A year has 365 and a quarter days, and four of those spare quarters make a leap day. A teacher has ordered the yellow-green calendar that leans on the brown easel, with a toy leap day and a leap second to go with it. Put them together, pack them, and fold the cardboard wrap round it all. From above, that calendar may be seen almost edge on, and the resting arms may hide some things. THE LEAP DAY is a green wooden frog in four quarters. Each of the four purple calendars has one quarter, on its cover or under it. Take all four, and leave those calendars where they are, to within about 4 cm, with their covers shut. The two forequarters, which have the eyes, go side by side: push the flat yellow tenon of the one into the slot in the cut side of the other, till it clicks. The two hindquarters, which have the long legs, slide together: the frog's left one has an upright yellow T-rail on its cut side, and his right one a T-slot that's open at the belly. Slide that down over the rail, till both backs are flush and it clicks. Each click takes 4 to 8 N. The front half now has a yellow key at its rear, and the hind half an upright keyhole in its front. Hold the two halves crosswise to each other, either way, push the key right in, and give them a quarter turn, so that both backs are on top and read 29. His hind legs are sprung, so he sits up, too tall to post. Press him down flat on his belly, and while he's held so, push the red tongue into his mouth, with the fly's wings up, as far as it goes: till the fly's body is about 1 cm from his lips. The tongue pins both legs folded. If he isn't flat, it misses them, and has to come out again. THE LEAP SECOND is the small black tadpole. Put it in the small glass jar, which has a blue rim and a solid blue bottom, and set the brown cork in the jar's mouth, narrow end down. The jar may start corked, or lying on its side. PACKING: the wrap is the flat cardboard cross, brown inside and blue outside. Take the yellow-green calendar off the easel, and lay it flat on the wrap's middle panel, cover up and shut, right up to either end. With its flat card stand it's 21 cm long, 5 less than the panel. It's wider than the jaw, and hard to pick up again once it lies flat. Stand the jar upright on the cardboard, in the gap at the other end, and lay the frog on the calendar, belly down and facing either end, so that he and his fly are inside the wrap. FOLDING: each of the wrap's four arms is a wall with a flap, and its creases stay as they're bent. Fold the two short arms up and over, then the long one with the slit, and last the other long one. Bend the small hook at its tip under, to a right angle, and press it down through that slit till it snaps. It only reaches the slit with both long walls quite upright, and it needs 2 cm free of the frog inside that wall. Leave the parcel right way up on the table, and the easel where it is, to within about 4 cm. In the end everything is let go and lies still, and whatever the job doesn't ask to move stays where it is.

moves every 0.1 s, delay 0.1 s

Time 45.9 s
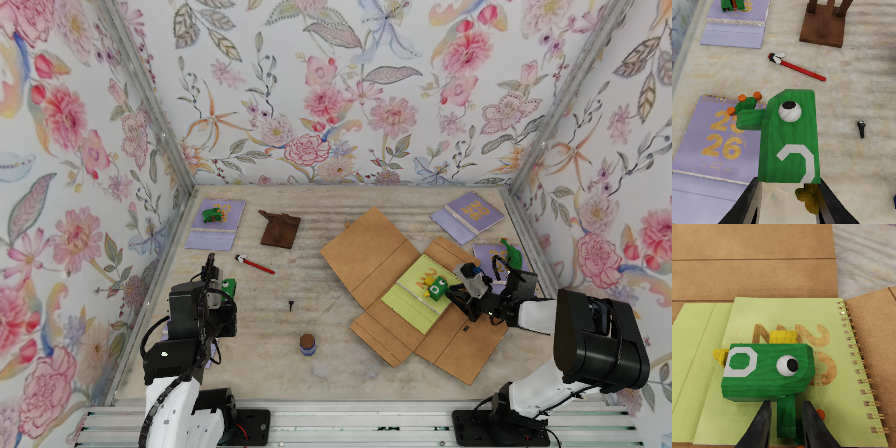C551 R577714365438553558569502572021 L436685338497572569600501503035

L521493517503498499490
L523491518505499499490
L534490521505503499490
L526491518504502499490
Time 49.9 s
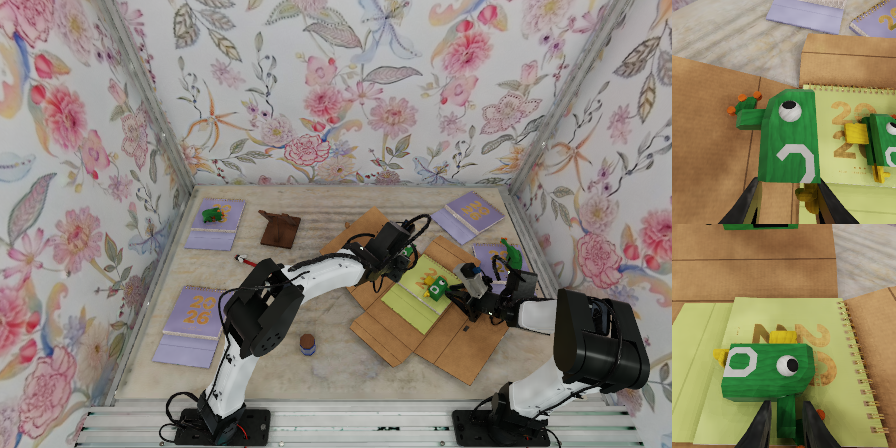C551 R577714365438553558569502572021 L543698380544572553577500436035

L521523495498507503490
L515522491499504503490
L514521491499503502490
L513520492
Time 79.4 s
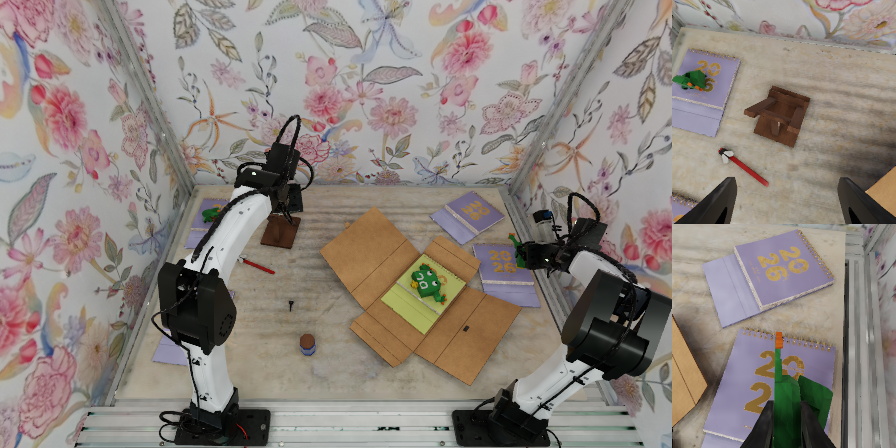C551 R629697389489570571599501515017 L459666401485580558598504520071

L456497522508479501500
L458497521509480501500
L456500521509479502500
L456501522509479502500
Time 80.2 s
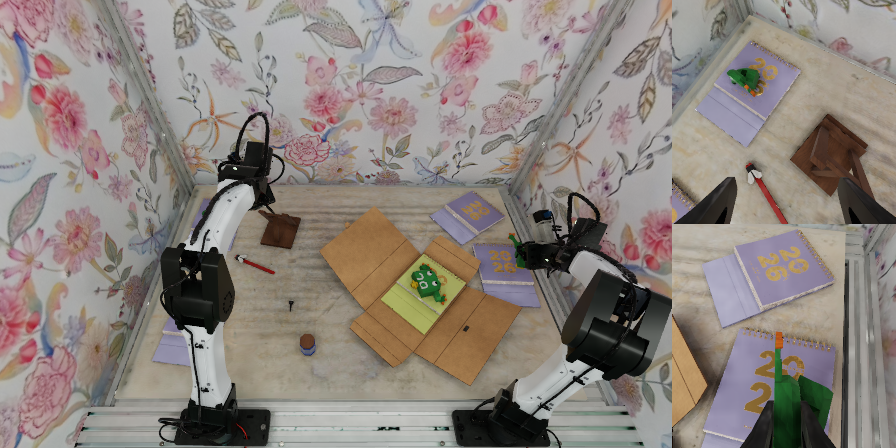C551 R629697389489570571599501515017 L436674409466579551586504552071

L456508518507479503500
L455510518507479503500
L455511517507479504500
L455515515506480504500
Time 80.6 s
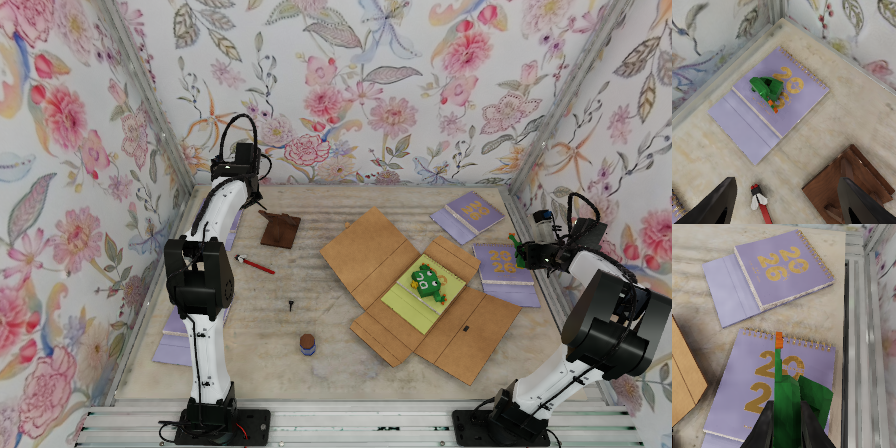C551 R629697389489570571599501515017 L423680414456578544573503568071

L458517515506481504500
L462515514506483504500
L468510512507486504500
L475507512507489504500
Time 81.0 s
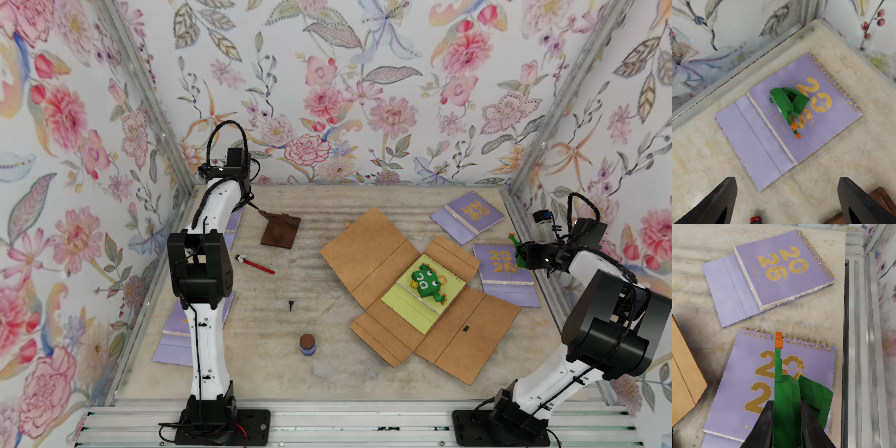C551 R629697389489570571599501515017 L414688417450578537563503578071

L480504513506493504500
L483504513506495505500
L484504512505495505500
L485502510504496505500
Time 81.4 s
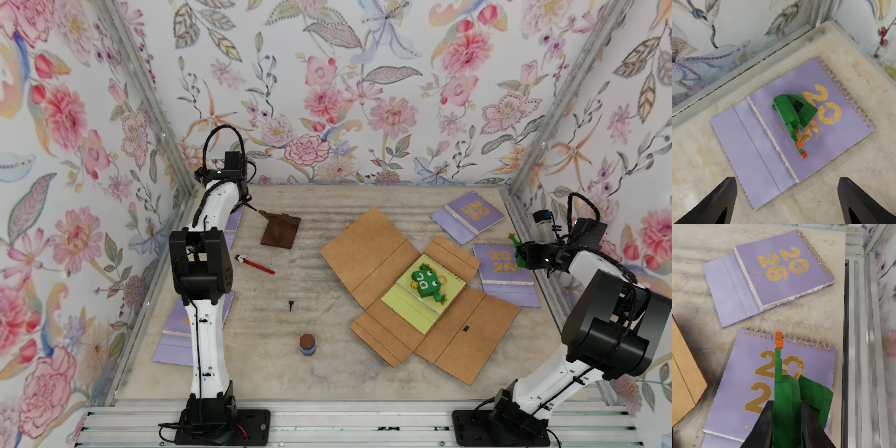C551 R629697389489570571599501515017 L409694419448578535558502582071

L485502509504496504500
L485500509504496504500
L485499509504496504500
L486499509504497504500
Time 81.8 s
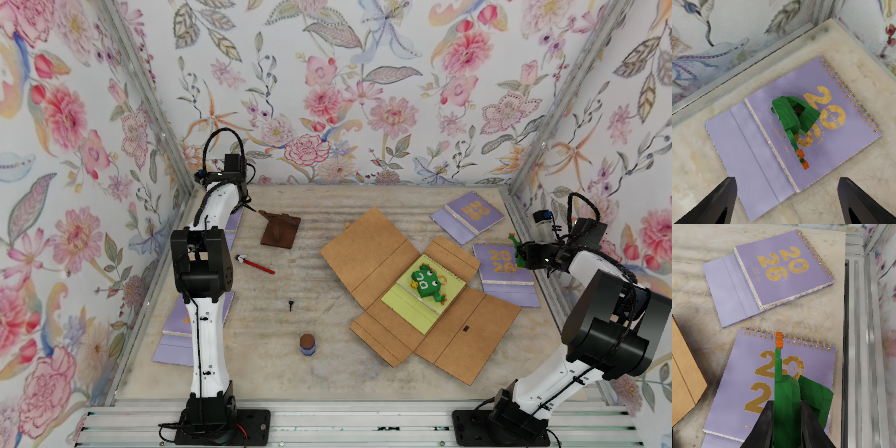C551 R629697389489570571599501515017 L408697421447578534557502582071

L488498508504497504500
L489496506504497504500
L490495506504497504500
L490494505504497504500
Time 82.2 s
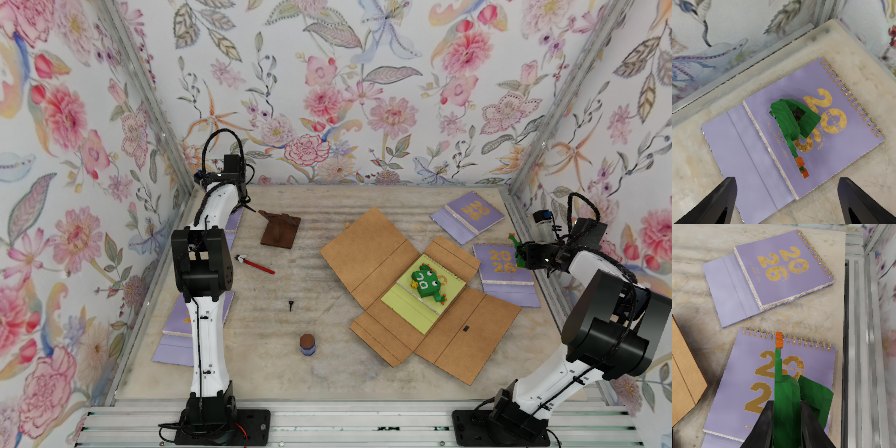C551 R629697389489570571599501515017 L407698422447578534556502583071

L490494505504497504500
L490494505504497504500
L490494505504497504500
L490495504503497504500
L490495504503497504500
L490495504503497504500
L490494504503497504500
L490494504503497504500
L491494503503498504500
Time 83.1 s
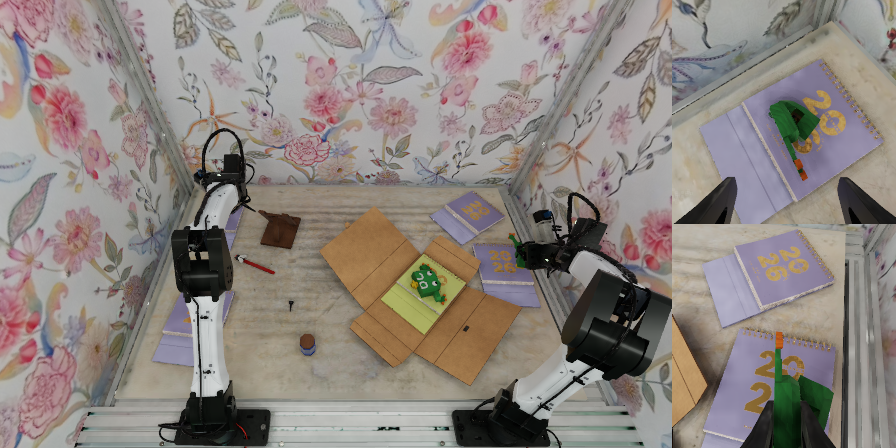C551 R629697389489570571599501515017 L407698422447577535556502583071

L492495503503498504500
L492496503503498504500
L493496501502498503500
L493497500501498503500
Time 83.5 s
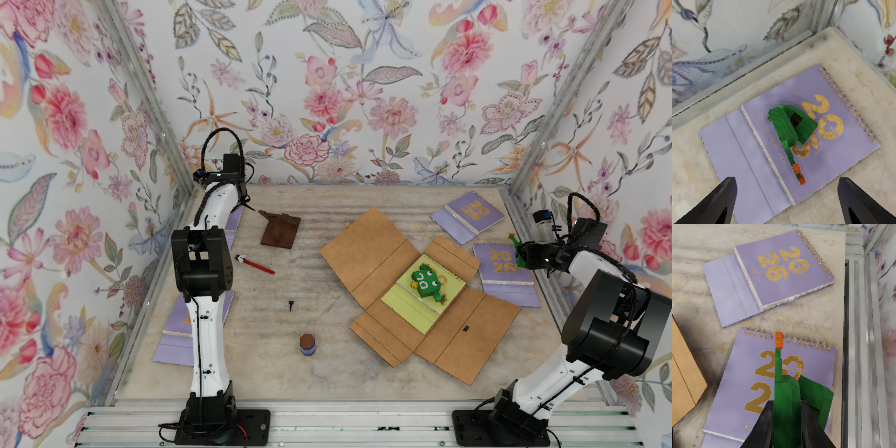C551 R629697389489570571599501515017 L406697423446576536556501583071

L493497500501498503500
L493497500501498503500
L493497500501498503500
L493497500501498503500
L493497500501498503500
L494498500501498503500
L495498501
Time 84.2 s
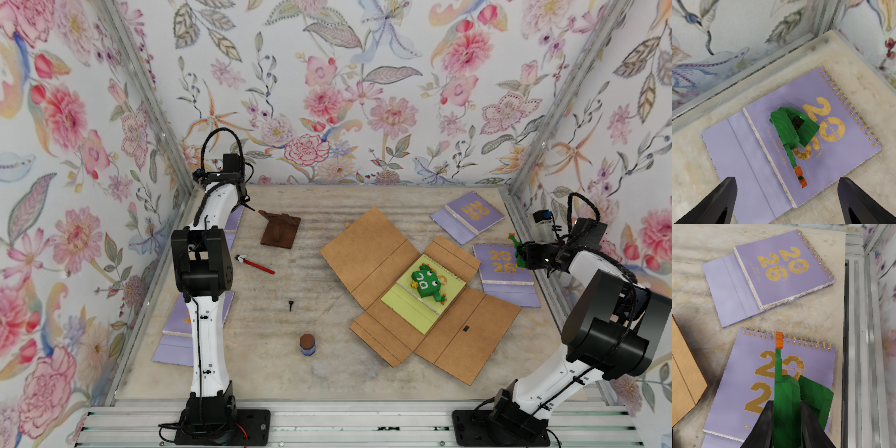C551 R629697389489570571599501515017 L405697423445576535555501583071

L498499501
hold
hold
hold
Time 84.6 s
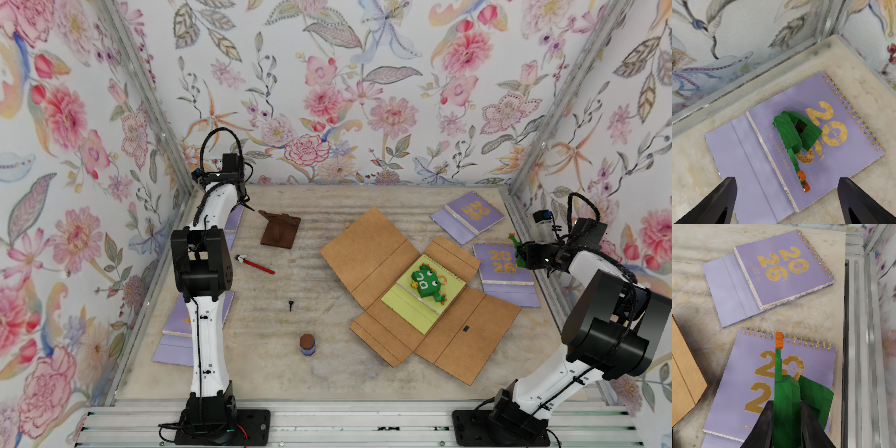C551 R629697389489570571599501515017 L405696423443575535554502584071

L490509504500496500500
L482516506500492500500
L482517505499492500500
L484518502498495500500
L490513503498499499500
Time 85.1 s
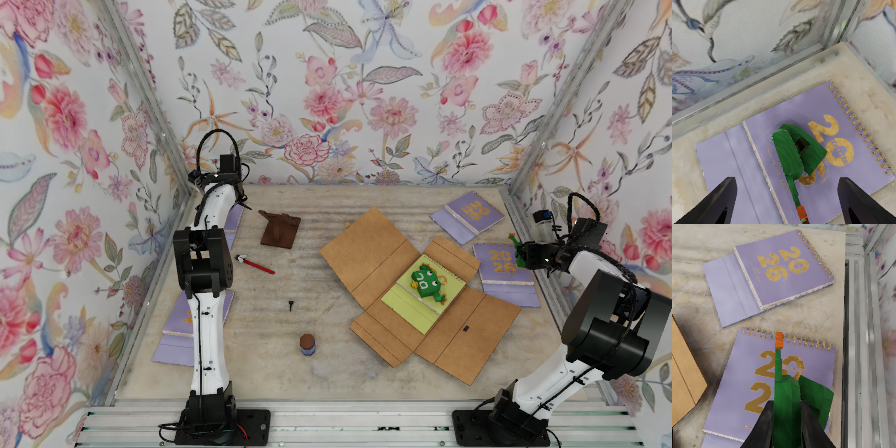C551 R629697389489570571599501515017 L400701425441574532549501587071

L493508507
L496504507
L496506504
L497507502
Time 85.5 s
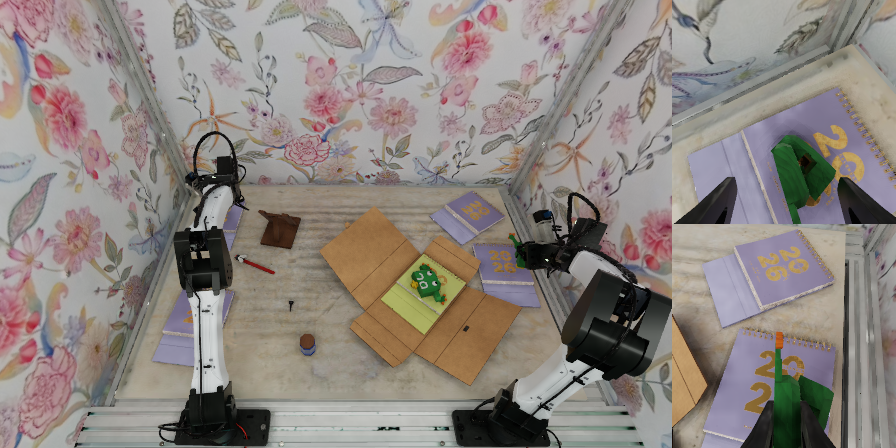C551 R629697389489570571599501515017 L397704427440574532548501588071

L497508503499503499500
L497508504
L497509505
L498511504
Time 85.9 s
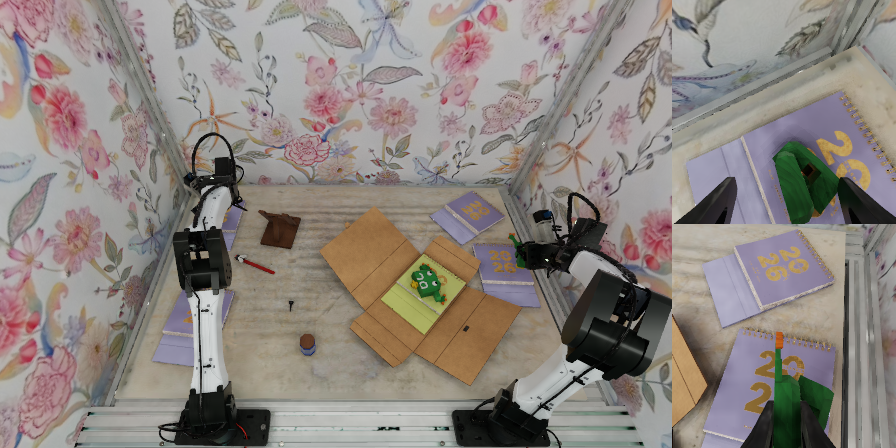C551 R629697389489570571599501515017 L395705428440573532548501588071

L499512503499502499500
L501509502499502498500
L503505502499502498500
L503503502499503498500
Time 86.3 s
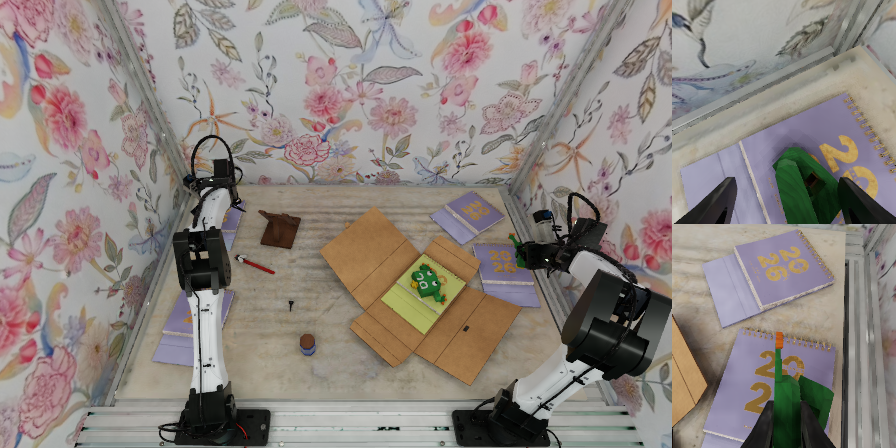C551 R629697389489570571599501515017 L394707428440573531547501588071

L503503502499502498500
L503503502499502498500
L503503501499502498500
L504503500499502498500
L504503500499502498500
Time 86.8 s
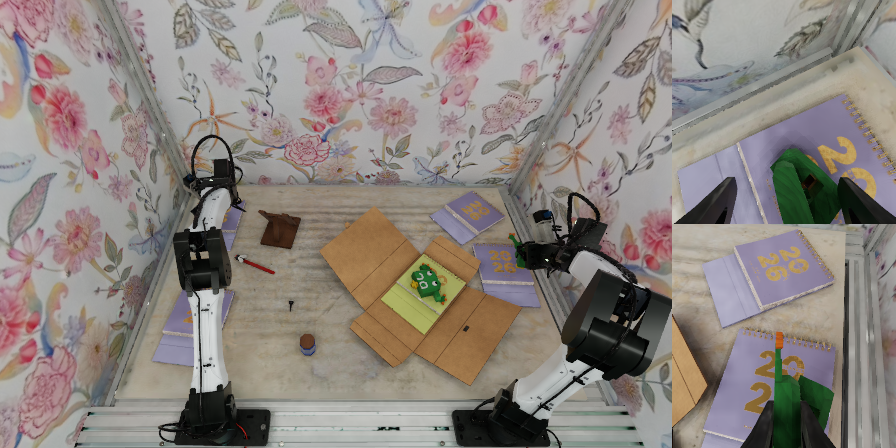C551 R629697389489570571599501515017 L394707429440573532548501588071

L503503500499502498500
L503503500499502498500
L503503500499502498500
L504503500499502498500
L503503500499502498500
L503503500499502498500
L503503499
L503503499
L503503499
L503503499
L503503499
L502501499
hold
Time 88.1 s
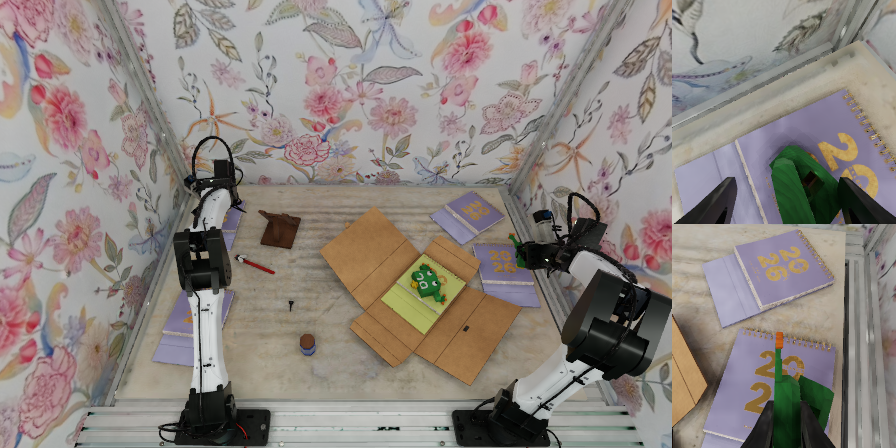C551 R629697389489570571599501515017 L394708429441574532548501587071

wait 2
L501498499
L501498499
L501498499499501500460
L501498499499501500460
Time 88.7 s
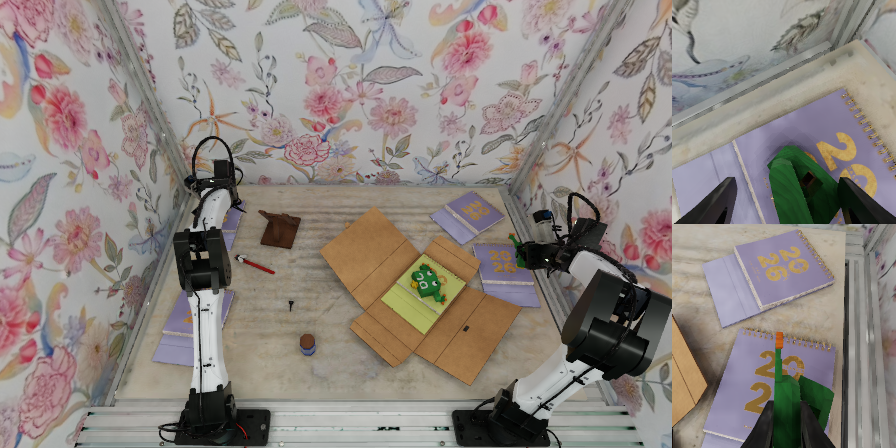C551 R629697389489570571599501515017 L394708429441574533549500587061

L500498497499500500460
L502500496498500500468
L502500497498500500478
L501499497498500500484
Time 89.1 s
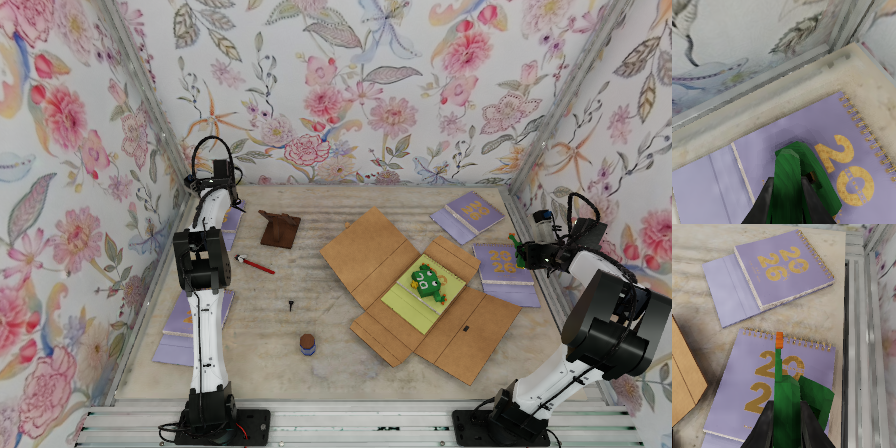C551 R629697389489570571599501515017 L394708429441574533549500587017

L501500497498500500484
L502499497498500500484
L502499497
L501499497
L502499497
L501499497
L501499497
L502499497
L502499497
L501499497
L509485495
L516470493500500500490
L513466492
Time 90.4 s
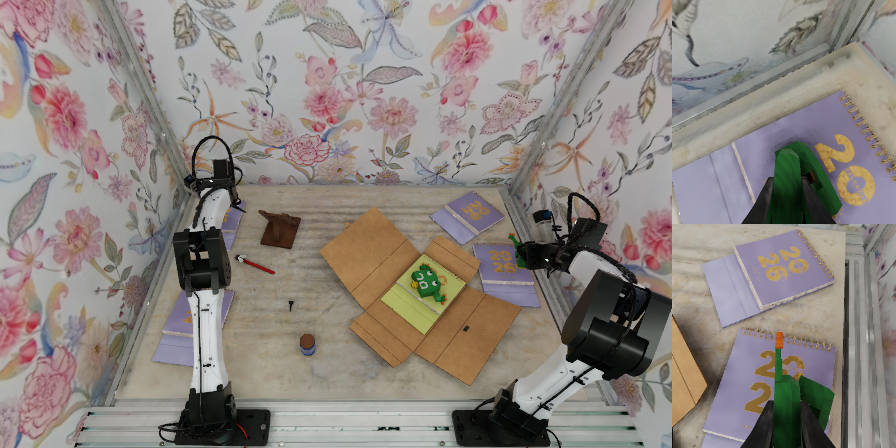C551 R629697389489570571599501515017 L394708429441574532549501587016

L508462494501499500490
L504465498503499501490
L502469500504499501490
L502477500503499501490
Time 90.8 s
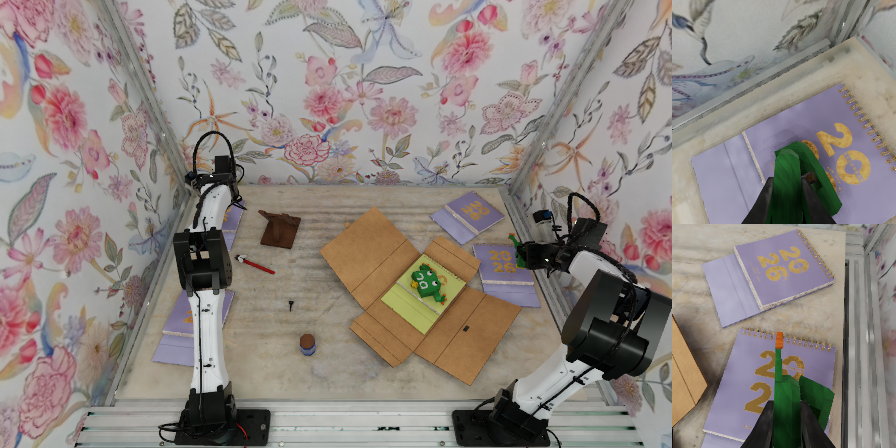C551 R629697389489570571599501515017 L396704427442576530550504586016

L502479500503499501490
L502478501504499501490
L501478502505499501490
L501478503505499501490
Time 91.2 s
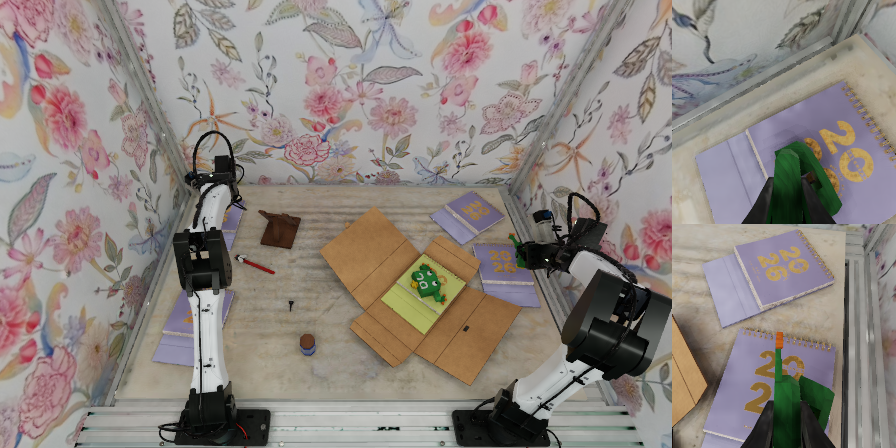C551 R629697389489570571599501515017 L396704426442576529550505586016

L502478503505499501490
L502478503505499501490
L502478503505499501490
L501478503505499501490
L502478503505499501490
L501478503505498501490
L501478503505498501490
L500479503505499501490
L500482502504499501490
L501484501504499501490
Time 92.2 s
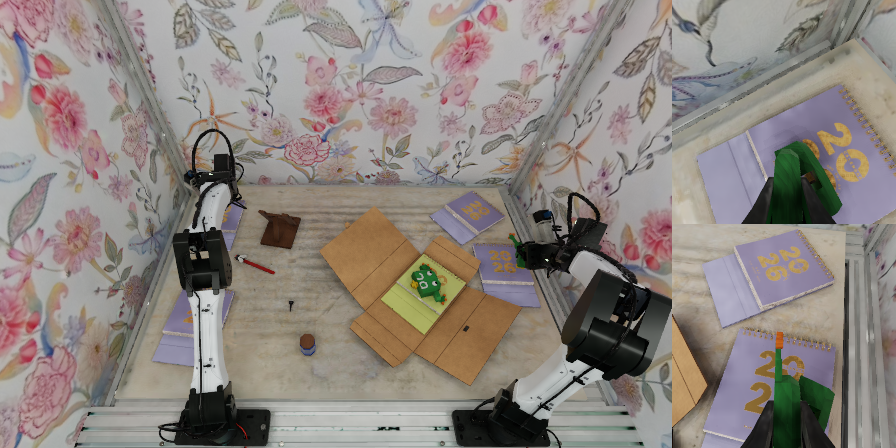C551 R629697389489570571599501515017 L396703426442576530550504587016

L501484501504499501490
L501484501504499501490
L501484502504499501490
L501484502504499501490
